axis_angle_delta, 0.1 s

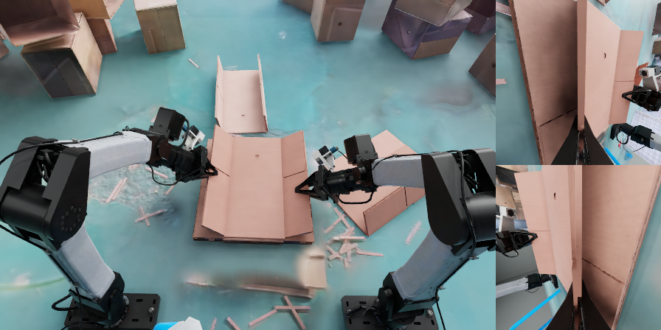R 297 -132 62, 13 82 -56, -2 -57 -82, 5. L 339 105 81, 17 -64 -75, -2 -76 65, 5. Camera -118 2 755, 58 1 -81, 1 -100 0

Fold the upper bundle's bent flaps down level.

right position: 0.9 -0.6 0.1; rotation: 0.93 -0.36 -0.08 5.9; gripper: 0.0
left position: 0.3 0.1 0.2; rotation: -0.97 -0.14 -0.18 16.3; gripper: 0.0
